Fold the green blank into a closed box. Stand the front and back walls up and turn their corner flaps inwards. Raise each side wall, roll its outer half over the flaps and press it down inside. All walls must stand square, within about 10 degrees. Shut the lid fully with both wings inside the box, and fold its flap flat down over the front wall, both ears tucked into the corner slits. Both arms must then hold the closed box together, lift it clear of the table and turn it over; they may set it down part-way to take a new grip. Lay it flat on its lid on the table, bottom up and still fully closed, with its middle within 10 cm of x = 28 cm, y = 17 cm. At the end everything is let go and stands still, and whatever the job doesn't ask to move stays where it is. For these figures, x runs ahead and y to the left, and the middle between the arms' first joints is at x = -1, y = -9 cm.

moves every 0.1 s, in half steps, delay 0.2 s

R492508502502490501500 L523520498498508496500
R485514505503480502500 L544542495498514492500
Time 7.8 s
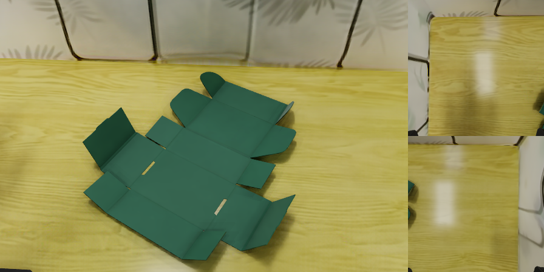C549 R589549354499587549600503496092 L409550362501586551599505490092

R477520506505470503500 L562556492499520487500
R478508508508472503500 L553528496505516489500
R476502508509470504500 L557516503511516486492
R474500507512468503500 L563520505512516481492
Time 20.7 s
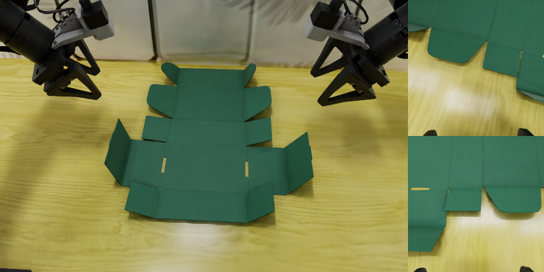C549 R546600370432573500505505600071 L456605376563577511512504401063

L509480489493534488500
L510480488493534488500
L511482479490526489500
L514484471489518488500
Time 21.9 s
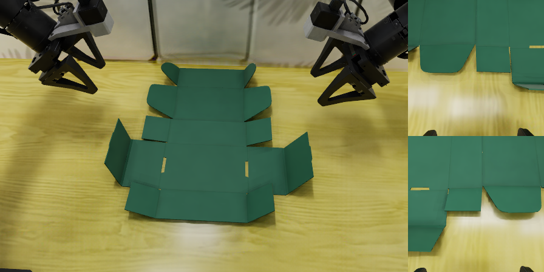C549 R546600370432573500505505600071 L457602376567574498492504400063

L500500493
hold
hold
hold
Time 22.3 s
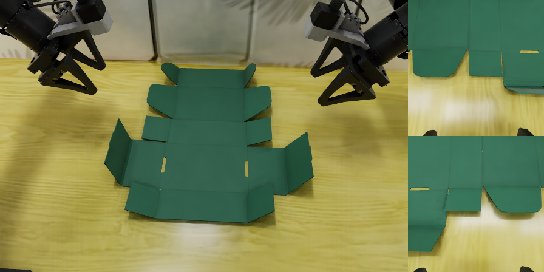C549 R546600370432573500505505600071 L457602375568574496491503400063

R492524509 L511526509
R485550519501502498500 L523552520
R477574528 L531578529501500503500
R484558525 L528570527
R486556534505504496500 L531570529
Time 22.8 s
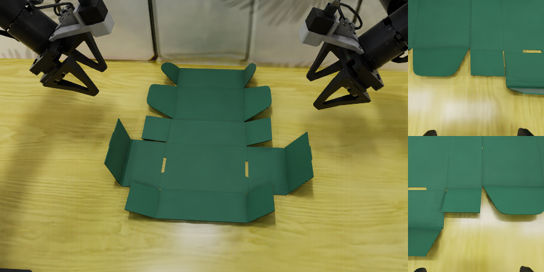C549 R544606371432573498504506600071 L459606377568574495492501400063

R487552539507506497500 L529566536507500504500
R485558538507506497500 L531572537507500504500
R487558532504506498500 L529570533505500503500
R493536526504504498500 L519546529507498504500
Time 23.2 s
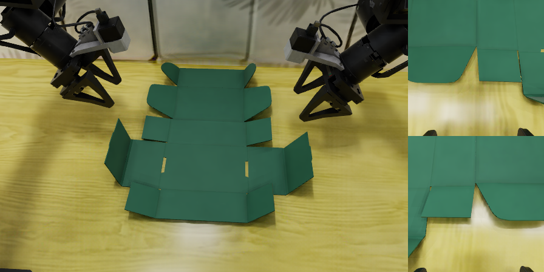C549 R541616375433574498504507600071 L463618379567574492490499401063

R491528521506504499500 L517538525509498504500
R492524516506504499500 L518534521509498504500
R490526512506504499500 L518538516508500505500
R492528509 L515542510507500504500
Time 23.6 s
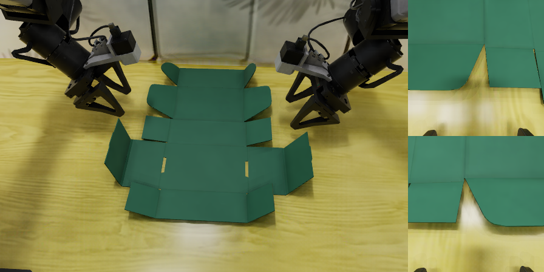C549 R539621376433574499505506600071 L465621382568573493490500400063

R495520508 L510536506504498505500
R498518511 L506536506504498505500
R499518509 L506536506504498505500
R501516506 L505534503504498505500
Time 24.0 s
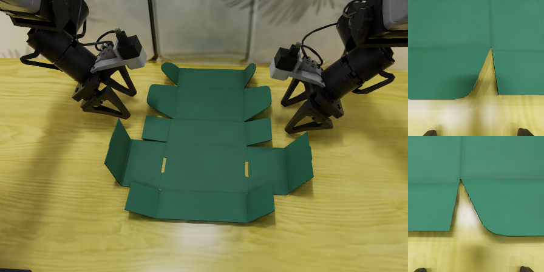C549 R538624377433574500505505600071 L467624382568573494490501400063

R500518504 L506536502503500507500
R500520504 L506536502503500507500
R499518502 L505532503503500507500
R500518500 L503528502504498505500
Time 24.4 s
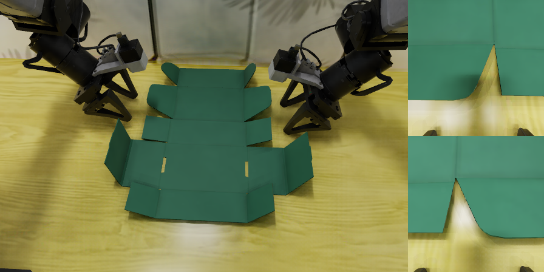C549 R538625377433574501505504600070 L467626382568573494490501400063

R501518498 L502524504504498505500
R501518498 L502522501504498505500
R501518498 L502520504504500505500
R501518498 L502520501503500507500
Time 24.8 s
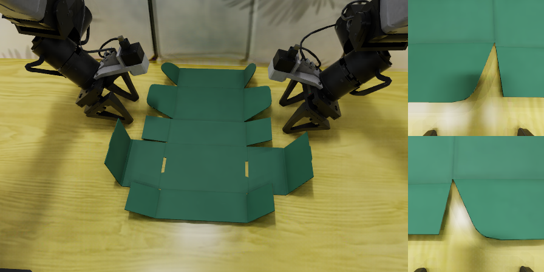C549 R538625378433574501506503600070 L468627382568573494490501400063

R502518497 L501518503503500507500
R503518495 L498516499
R503518495 L497516498
R504518493 L496514495
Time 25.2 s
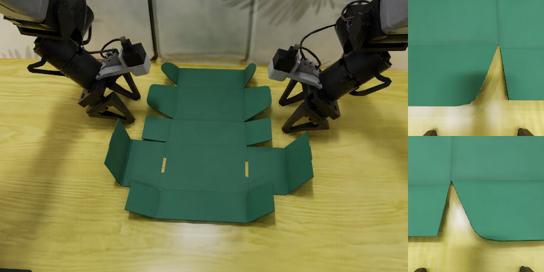C549 R537625378432573502507503600070 L468628383568573496490504401063

R504518493 L495514492497498505500
R504518493 L494514491497498505500
R505518492 L494514491495498504500
R505518492 L492514490496500507500
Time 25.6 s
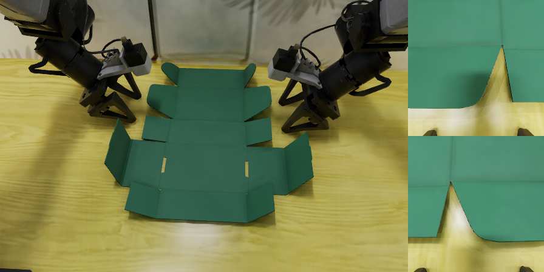C549 R537625378432573502507503600070 L469628384568573497491505401063

R504518493 L492514490496500507500
R503508492 L494506491496500507500
R500498493 L497500491496500507500
R487498494 L508500491496500507500
R473498497 L519500489496500507500
R463500498 L531500489496500507500
R461500498 L536500488496500507500
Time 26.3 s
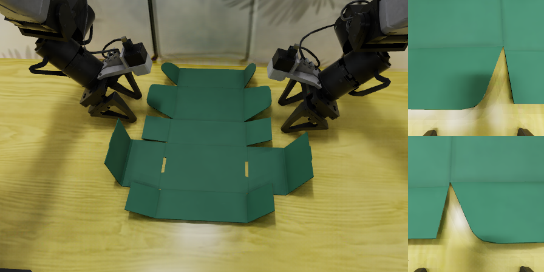C549 R536625378432573502506503600070 L470628384568573497491505401063

R470490502498498496500 L531490492497502505500
R479480503498494496500 L526480493495506504500
R481466504498490496500 L525466495495510504500
R481452504498488499500 L525452497496514502500
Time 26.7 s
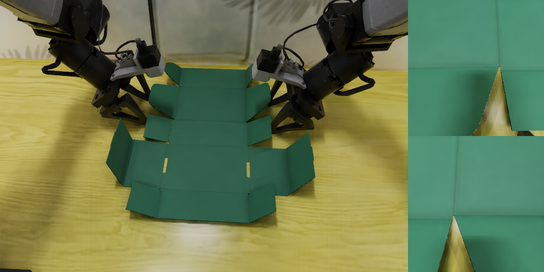C549 R529625378433574500504504600070 L476628382566575495488504401063

R473444504500486504500 L531444501498514496500
R467440507501484510500 L533446500497516491500
R460448507501482517500 L539456494496518483500
R452454505501480524500 L547462490494520477500
